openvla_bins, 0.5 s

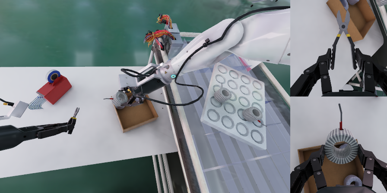R -105 6 570, -69 33 64, -20 -94 26, 62. L -316 122 526, 60 -1 80, 80 1 -60, 46. Camera 717, 15 -47 -87

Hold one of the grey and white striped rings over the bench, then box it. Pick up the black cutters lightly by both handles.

88 142 133 111 117 150 116 128 128 128 128 128 128 111
